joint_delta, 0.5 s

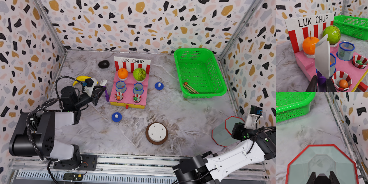R joints -67 44 42 -56 -32 -42, 157 -444 168, 67 -19 -72, -26 -96 1, 20. L joints 3 86 20 52 48 11, 345 201 142, 70 -70 -14, -70 -71 1, 12. Camera -102 14 843, 53 0 -85, 4 -100 2

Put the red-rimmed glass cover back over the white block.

R498499505494494501493 L500500500500500500493
